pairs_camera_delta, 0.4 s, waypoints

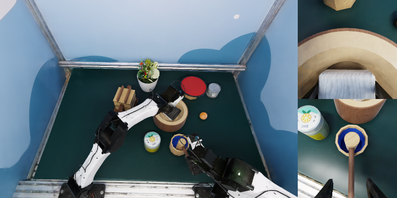R 186 247 739, -23 4 97, 93 -28 24, 51. L 130 63 970, 38 19 91, 68 60 -41, 74. Camera 901, 1 -56 -83

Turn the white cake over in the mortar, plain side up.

R: position x=+0 y=+2 z=+20 rotation rx=+1.5 ry=+1.7 rz=+1.1 grip=-1 | L: position x=-3 y=+4 z=+2 rotation rx=-1.2 ry=-0.8 rz=+0.5 grip=-41
